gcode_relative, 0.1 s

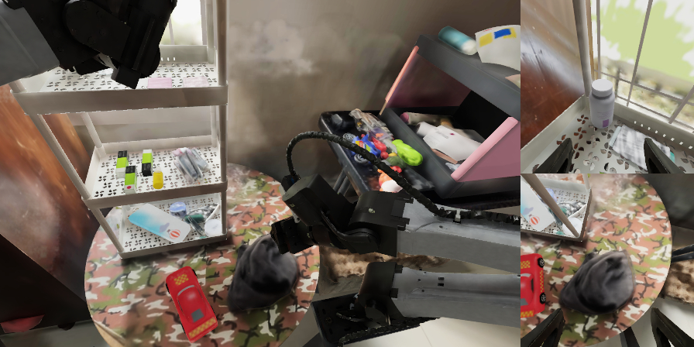R 185 -186 251, 54 14 -83, 24 -97 -1, 80. L 388 154 577, 84 50 -21, 52 -85 3, 65. Camera -89 -7 745, 66 -22 -72, -21 -97 10

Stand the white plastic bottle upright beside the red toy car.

T1 G91 G1 X0.0 Y0.0 Z0.0 A0.0 B0.0 C0.0 S80.3
T2 G91 G1 X4.2 Y4.2 Z-0.4 A-0.2 B0.4 C0.6 S66.5
